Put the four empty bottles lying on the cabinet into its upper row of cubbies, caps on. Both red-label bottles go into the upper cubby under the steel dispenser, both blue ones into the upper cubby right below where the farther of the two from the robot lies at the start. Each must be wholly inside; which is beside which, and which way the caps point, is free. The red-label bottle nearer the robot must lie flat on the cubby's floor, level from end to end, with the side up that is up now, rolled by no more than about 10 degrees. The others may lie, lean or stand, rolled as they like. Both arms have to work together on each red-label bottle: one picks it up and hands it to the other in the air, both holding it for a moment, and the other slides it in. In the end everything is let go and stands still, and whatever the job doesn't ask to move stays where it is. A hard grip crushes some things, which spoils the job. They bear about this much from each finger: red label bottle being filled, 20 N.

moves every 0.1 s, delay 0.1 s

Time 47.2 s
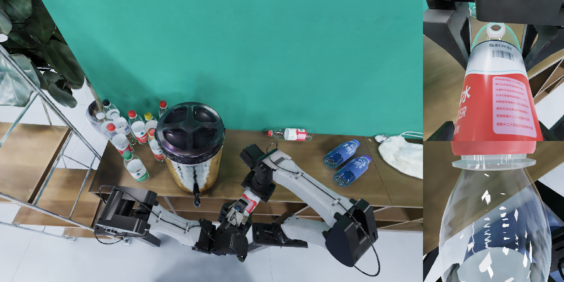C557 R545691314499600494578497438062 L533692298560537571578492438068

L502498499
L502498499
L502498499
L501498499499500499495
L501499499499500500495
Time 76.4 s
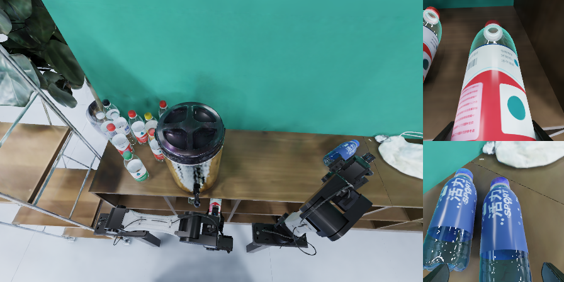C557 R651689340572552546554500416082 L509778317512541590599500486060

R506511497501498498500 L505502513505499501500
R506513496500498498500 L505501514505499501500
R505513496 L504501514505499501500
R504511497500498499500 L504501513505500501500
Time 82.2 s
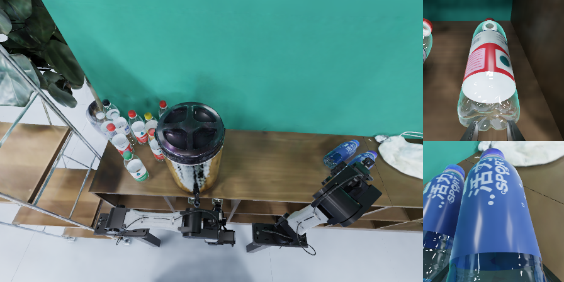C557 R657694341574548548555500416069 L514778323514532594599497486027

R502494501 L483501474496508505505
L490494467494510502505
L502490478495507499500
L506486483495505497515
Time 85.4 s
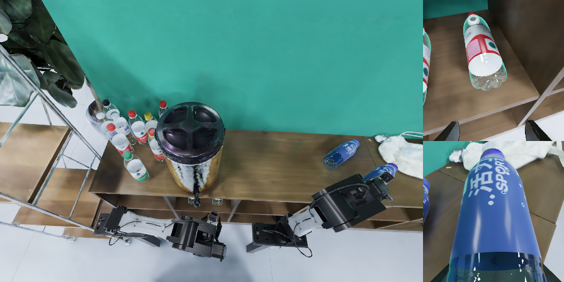C557 R666692320578545542548499412068 L508768307531543585594501465059

R494517462497497502500
R494516464497496501500
R493518464497496502500
R492520465497496502500
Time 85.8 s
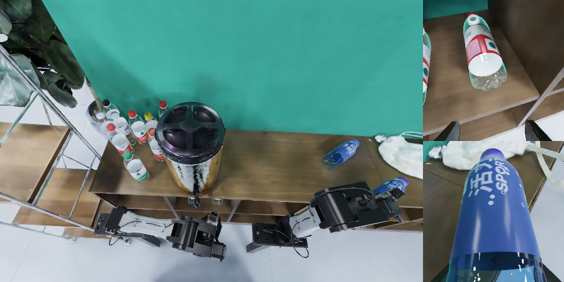C557 R668693306580545540546497411068 L508768307531543585594501465059

R490525466497496503500
R489530467497496504500
R488536468497496505500
R487538470498496505500
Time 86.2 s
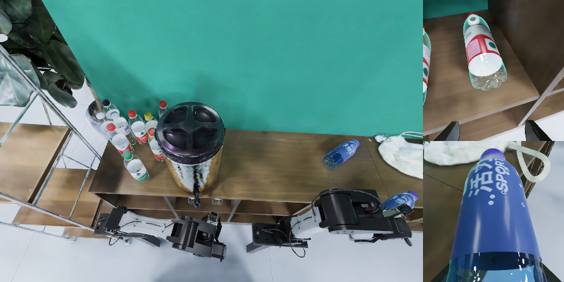C557 R670695292581545537544495410068 L508768307531543585594501465059

R486540472498495505500
R485542474498494506500
R483545479498492506500
R485545483499491505500
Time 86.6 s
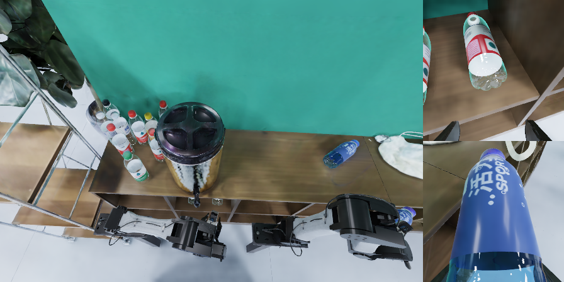C557 R668706280579550536544495410068 L508768307531543585594501465059

R486545492499488503500
R487545498499487502500
R485546508500485502500
R483546513500484503500
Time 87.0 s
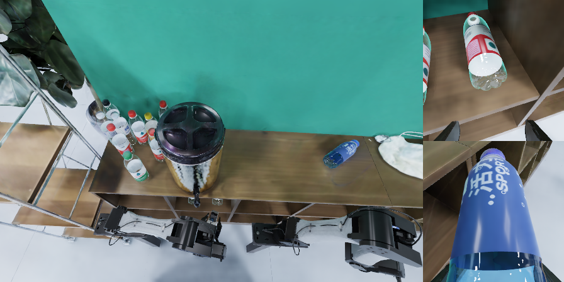C557 R665719276574553542551496414068 L508768307531543585594501465059

R483545519501483503500
R483543521501483502500
R482542525502483502500
R482541529503483501500
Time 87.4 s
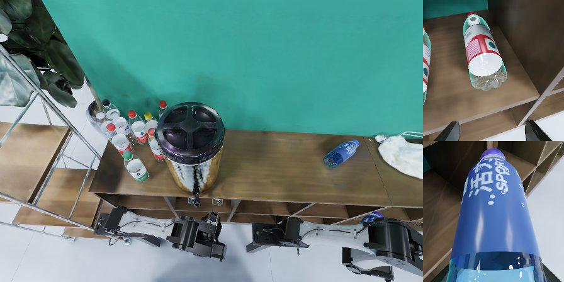C557 R662732280566556551563497422068 L508768307531543585594501465059

R483540532504482501500
R482540535504481501500
R483528527504486501500
R483524526504487501500
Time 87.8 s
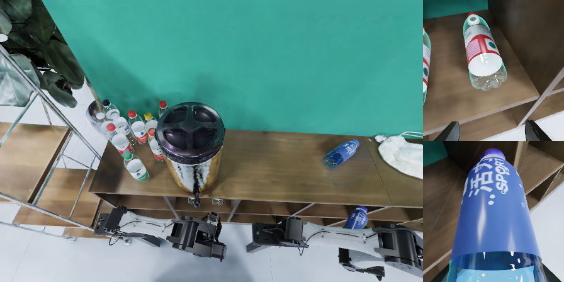C557 R661742286558555560572498431068 L508768307531543585594501465059

R484523525505488501500
R484525526505488501500
R481521522505491502500
R482517520504492502500
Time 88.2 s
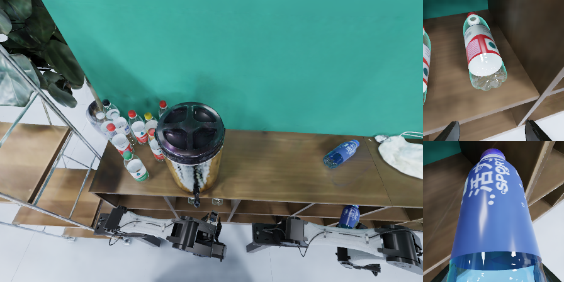C557 R660748292552554566579498439068 L508768307531543585594501465059

R483515519504492502500
R483516518504492502500
R482516517504493503500
R481515517504493503500
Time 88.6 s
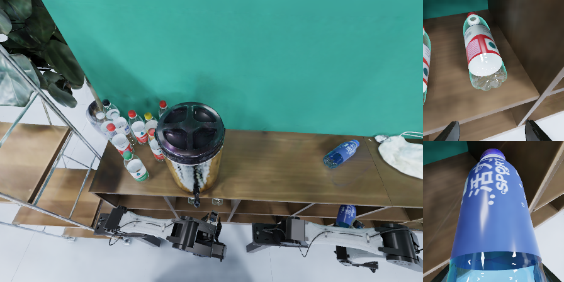C557 R660750295550553569582498443068 L508768307531543585594501465059

R481515517504493503500
R481515516505494503500
R481514515505494504500
R481512513504495504500
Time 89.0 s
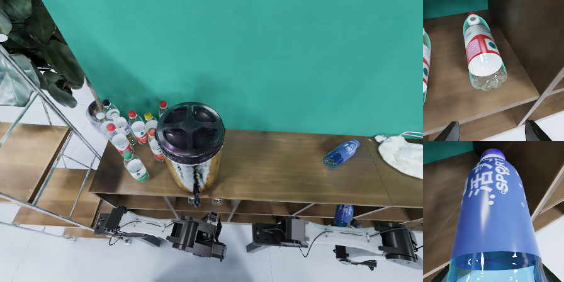C557 R660752297547552571584498445068 L508768307531543585594501465059

R482509511504496503500
R481509510504497504500
R481509509504497504500
R481509509504497504500
R481509509504497504500
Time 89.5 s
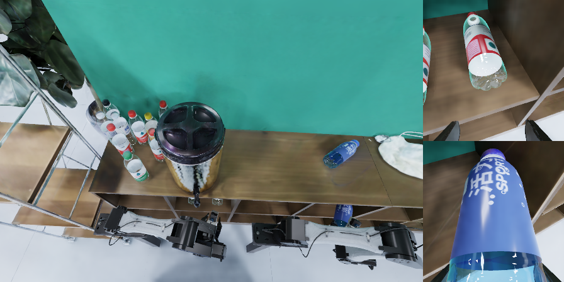C557 R660753298547552572584498446068 L508768307531543585594501465059

R483507508503497503500
R488504506502498502500
R492502504
R496501502
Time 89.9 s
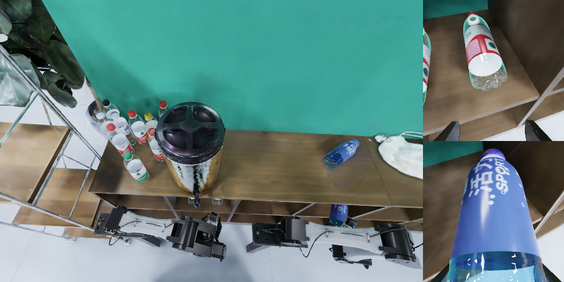C557 R656755300544551574586502448068 L508768307531543585594501465059

R498501501
R499501500
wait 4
R497509510501496500500
R494517520501492500500
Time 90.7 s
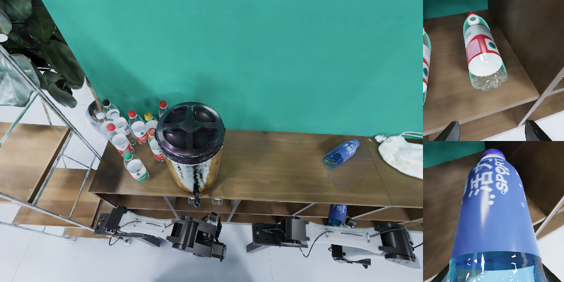C557 R655755300543551575586502449068 L508768307531543585594501465059

R493523529502488499500
R495521531502486497500
R496519531503486496500
R494518531503486496500
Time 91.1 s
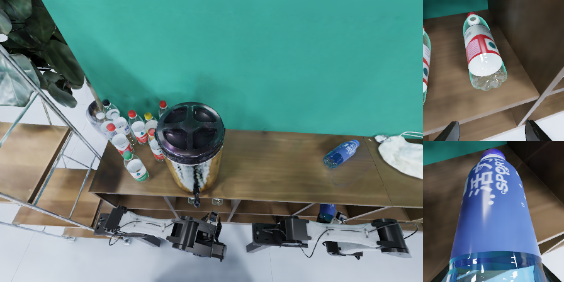C557 R650764311531550581593504462068 L508768307531543585594501465059

R491517532503487497500
R490516532503487497500
R495510521502492497500
R497508519502493497500
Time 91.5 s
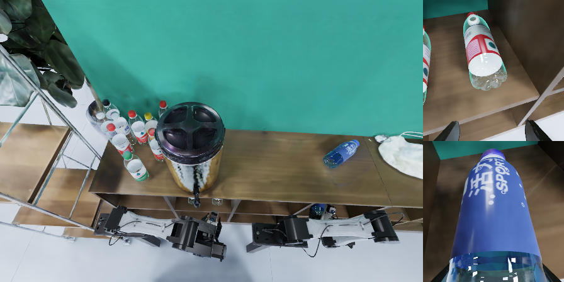C557 R645770320520548586597504475068 L508768307531543585594501465059

R499508519502494498500
R499509519502494498500
R499506514501496499500
R501505511
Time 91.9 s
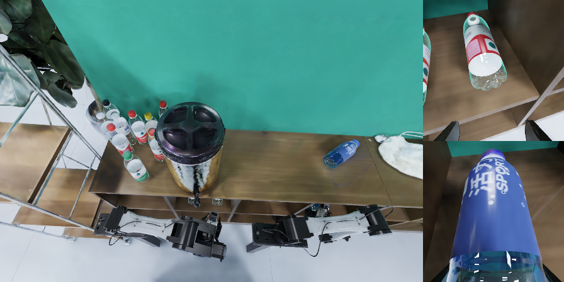C557 R642774327513546588599502484068 L508768307531543585594501465059

R504504511501499500500
R504505511
R504505509
R505505508
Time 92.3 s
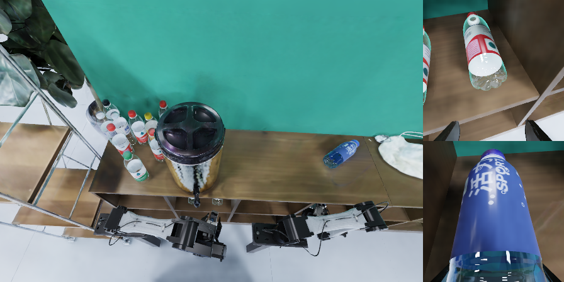C557 R641775330512545588599501487068 L508768307531543585594501465059

R505505507500501502500
R505506507
R507505506
R507504504
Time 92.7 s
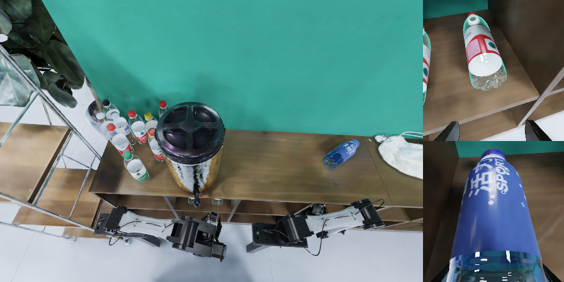C557 R640776333510544589599502488068 L508768307531543585594501465059

R507502501
R508502500
R508501500
R508502499
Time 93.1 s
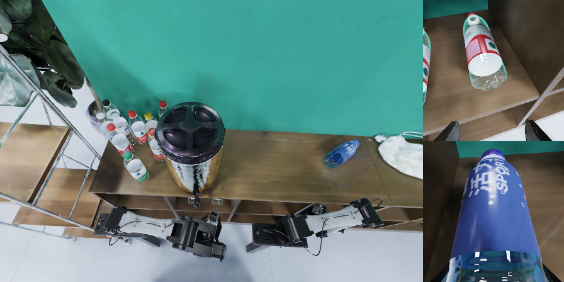C557 R640776333510545589599502488068 L508768307531543585594501465059

R507501499
R505501500
R502501500
hold
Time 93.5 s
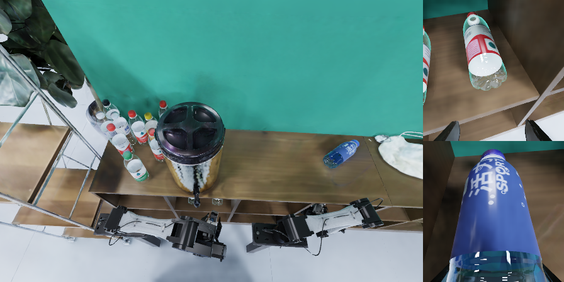C557 R642777333512545588599502486068 L508768307531543585594501465059

hold
hold
hold
R500499500501499500523
R500500500500499500523
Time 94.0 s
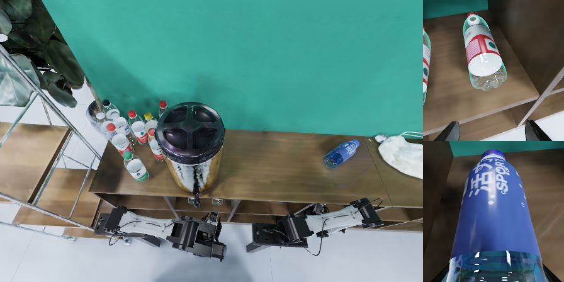C557 R642777333512546588599502485078 L508768307531543585594501465059

R499500500500499500513
hold
hold
hold
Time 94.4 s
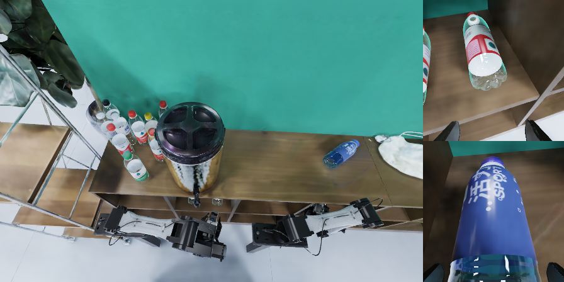C557 R642777333512546588599503485091 L508768307531543585594501465059

R500497486
R502496472
R507488463500500496500
R515479461501499490500
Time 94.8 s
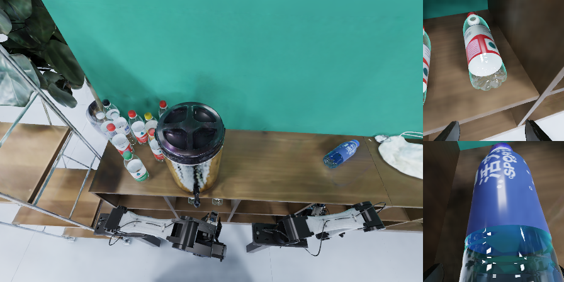C557 R638779328507548587598512485091 L508768307531543585594501465059

R517469465501498487500
R516464465501499486500
R510453464501501487500
R503445463501504490500
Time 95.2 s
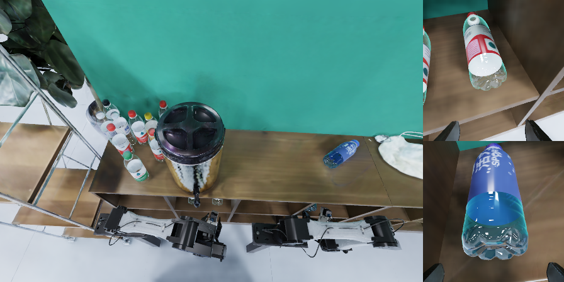C557 R639771314510547588598513482091 L508768307531543585594501465059

R500437467501506491500
R500433470500508492500
R502431475498510494500
R505431476497512496500
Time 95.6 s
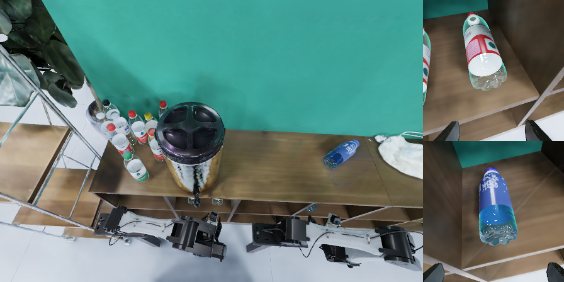C557 R637754305518546587596511474091 L508768307531543585594501465059

R514432478496513499500
R521435478495514501500
R528438483493515502500
R529440487492515503500
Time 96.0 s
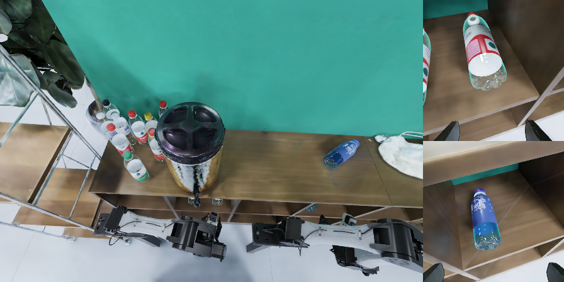C557 R643728298532548582592504462091 L508768307531543585594501465059

R526442499493516506500
R523443511493516507500
R518451524495516508500
R516459529496517508500
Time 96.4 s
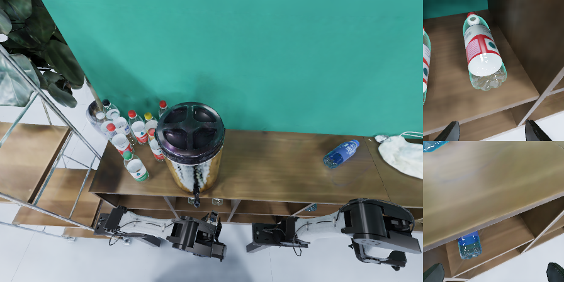C557 R651710301540553575589499454091 L508768307531543585594501465059

R511472529497517509500
R509479526498517508500
R508483525498517506500
R507484526499517504500
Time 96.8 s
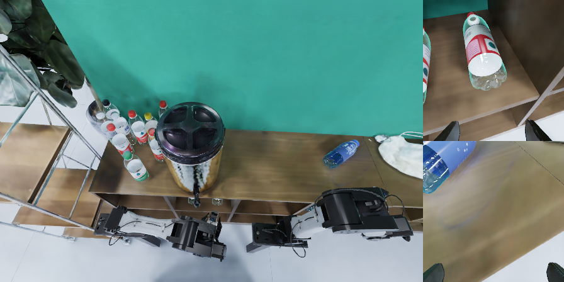C557 R654699313544557570585501447091 L508768307531543585594501465059

R506484527499516503500
R506484526500517502500
R506484526501517500500
R507482527501518499500
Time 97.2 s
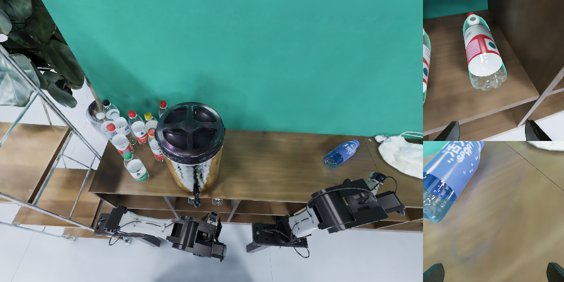C557 R655695328548559565580501440091 L508768307531543585594501465059

R506484527502518498500
R507483527503518497500
R507483527503519496500
R506484527504519496500
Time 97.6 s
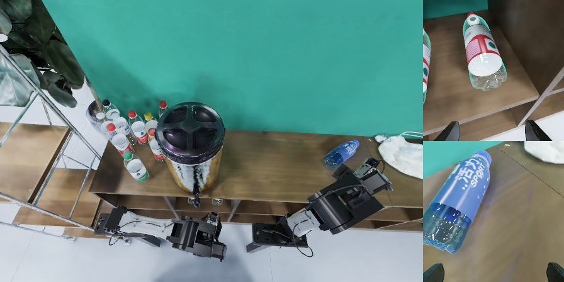C557 R652693340554557561575501433091 L508768307531543585594501465059

R507485528504520495500
R509487528504520495500
R512489516504518496500
R512490513504517495500
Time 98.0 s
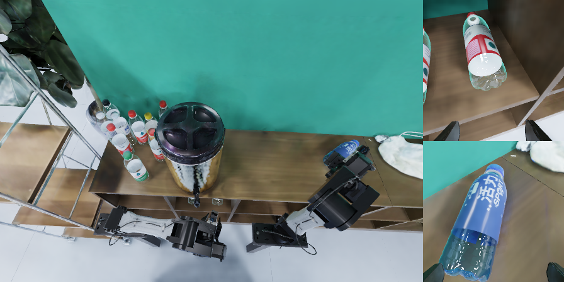C557 R649692353561555558569500427091 L508768307531543585594501465059

R510490514504516494500
R507491517504514495500
R509490509504513496500
R511492505504512495500
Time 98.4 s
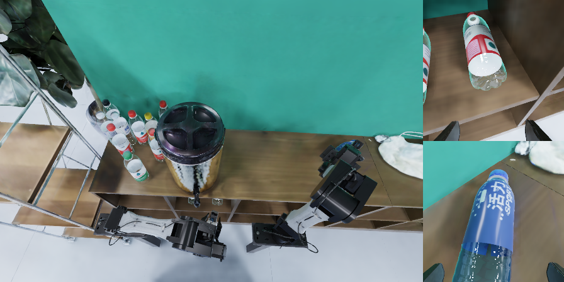C557 R648693358566553553563499422091 L508768307531543585594501465059

R510493504505511495500
R508497505504509496500
R507498503503508497500
R506498502503508497500
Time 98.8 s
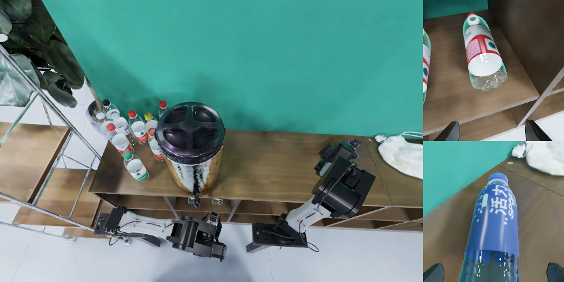C557 R649694360570550551560499420091 L508768307531543585594501465059

R506497503503508497500
R506497503503508497500
R506497502503507497500
R507493501503507497500
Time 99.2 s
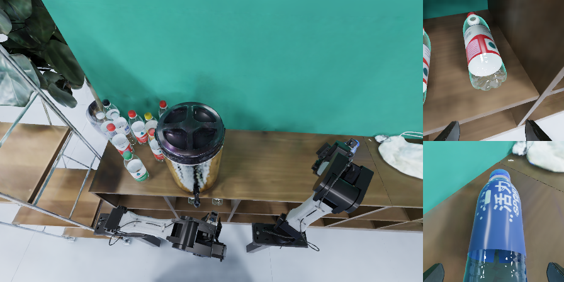C557 R648696362571550550558499419091 L508768307531543585594501465059

R507492499503506497500
R508491499503506497500
R508491499503505497500
R507492498502505497500
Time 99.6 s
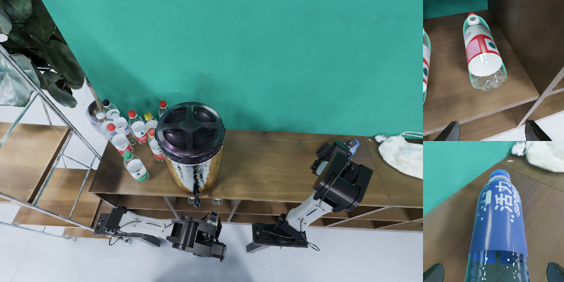C557 R648696362572549549557499418091 L508768307531543585594501465059

R507491499503505497500
R506493499502505498500
R504494500502503499500
R503496500
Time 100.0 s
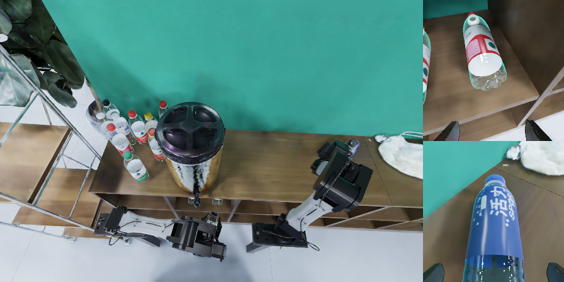C557 R650695362574547548554499416091 L508768307531543585594501465059

R501498500
hold
hold
R503505504
R505512507
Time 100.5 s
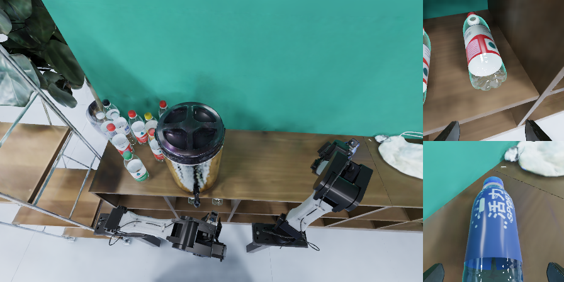C557 R650694362575546547553500415091 L508768307531543585594501465059

R504520506
R502524503
R500530501
R499536499
